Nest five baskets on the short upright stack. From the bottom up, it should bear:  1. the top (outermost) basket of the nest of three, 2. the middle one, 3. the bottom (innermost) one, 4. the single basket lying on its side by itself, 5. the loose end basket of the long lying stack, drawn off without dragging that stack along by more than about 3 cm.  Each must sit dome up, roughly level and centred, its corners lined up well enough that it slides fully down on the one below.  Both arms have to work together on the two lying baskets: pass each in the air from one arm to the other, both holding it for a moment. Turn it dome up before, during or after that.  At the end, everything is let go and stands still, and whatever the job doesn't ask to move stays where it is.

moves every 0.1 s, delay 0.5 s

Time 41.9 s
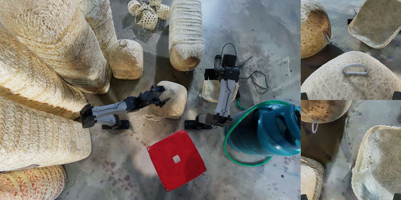C572 R603738371496590544600503502092 L526743345580535549554497416092

L524509507499505501500
L517500506499504499500
L516492507500503497500
L516486508500503495500
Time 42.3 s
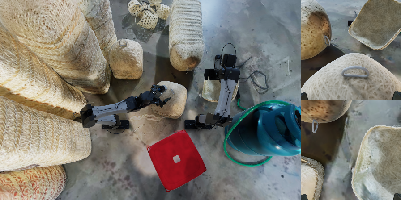C572 R603738371496590544600503502092 L526743345580534550554498416092

L516487509500503496500
L513489508500502497500
L512488508500502496500
L512486508500502496500
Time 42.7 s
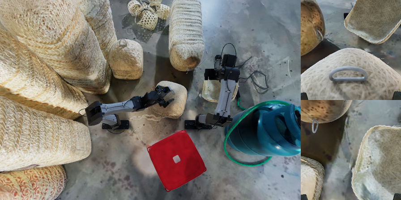C572 R603738371496590544600503502092 L533751346580539546551499414092

L511486507500502496500
L511486506501502496500
L511487506500502496500
L509487506500501497500
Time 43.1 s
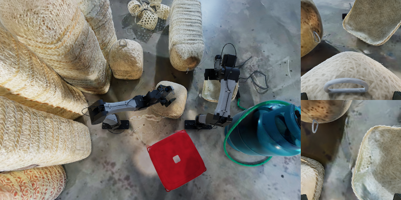C572 R603738371496590544600503502092 L537753348580539545550499413092

L507488505500501497500
L505487504500501497500
L505487504500501497500
L505487504500501497500
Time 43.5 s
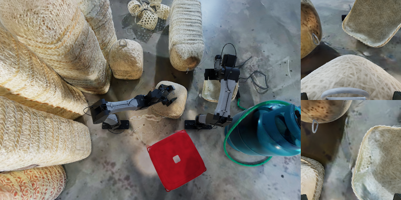C572 R603738371496590544600503502092 L539753349581538545549499413092

L505487504500501497500
L505487504500501497500
L505487504500501497500
L504489503500501497500
L502494502
L501498501
L501498501
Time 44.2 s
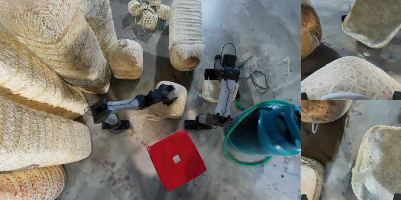C572 R603738371496590544600503502092 L539753349581538545549499413092

L501498501
L501498501
L501498501
L501498501
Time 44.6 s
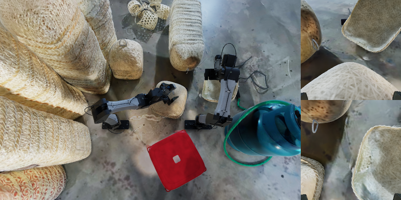C572 R603738371496590544600503502092 L541750350582536545549498413092

L500498501
L500498501
hold
hold
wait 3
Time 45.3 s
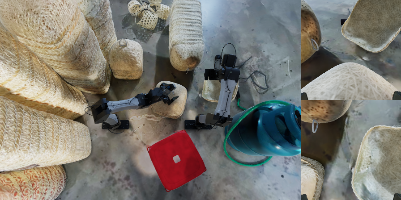C572 R603738371496590544600503502092 L541750350582536544548498412092

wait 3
L500499500500500500460
L500499500500500500460
L500499499500500500460
L500501499500500500460
L500502498499500500460
L500502498499501501460
L500502498499501501460
L500502498500501501460
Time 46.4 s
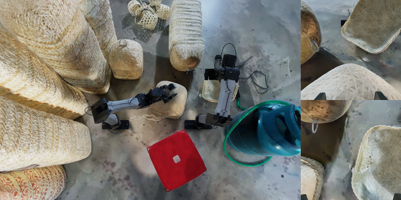C572 R603738371496590544600503502092 L541750351582535545548498413048

L500496499
L500490499
L500481499500500499490
L499474499
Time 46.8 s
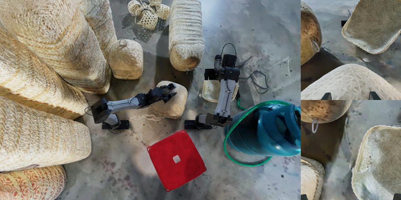C572 R603738371496590544600503502092 L541749351582535545548498413042

L497465498
L495456498501499497490
L493444498502498495490
L491436497503498493490
